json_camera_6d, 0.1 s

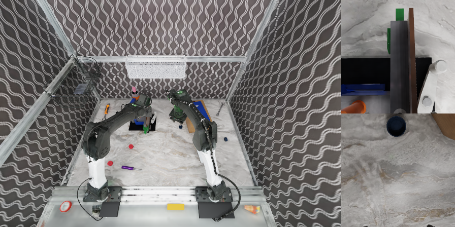R 48 61 884, 0 62 79, 88 36 -29, 46. L -175 -11 952, 0 1 100, 100 1 0, 47. Camera 883, 1 -62 -79
{"right": {"position": [0.048, 0.061, 0.884], "rotation": [0.466, -0.695, 0.547, 0.885, 0.365, -0.289], "gripper": 0.046}, "left": {"position": [-0.175, -0.011, 0.952], "rotation": [0.008, -1.000, 0.006, 1.000, 0.008, 0.003], "gripper": 0.047}}

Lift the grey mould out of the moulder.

{"right": {"position": [0.048, 0.059, 0.883], "rotation": [0.463, -0.702, 0.541, 0.886, 0.370, -0.279], "gripper": 0.046}, "left": {"position": [-0.174, 0.000, 0.970], "rotation": [0.007, -1.000, 0.001, 1.000, 0.007, 0.002], "gripper": 0.048}}
